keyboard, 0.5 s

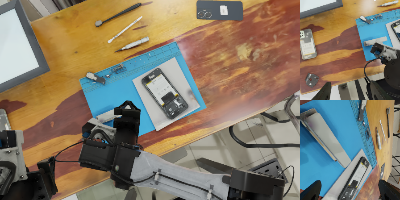R -66 706 70, -2 74 68, 10 -67 73, 91. L -240 529 -49, -5 89 46, 99 -3 16, 62. Camera 790, 0 99 17, 100 0 0

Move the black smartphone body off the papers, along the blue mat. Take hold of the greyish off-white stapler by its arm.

R> d41 f2 w26 k14 e14 j4 L> d25 f47 w32 i3 e20 l1 x1
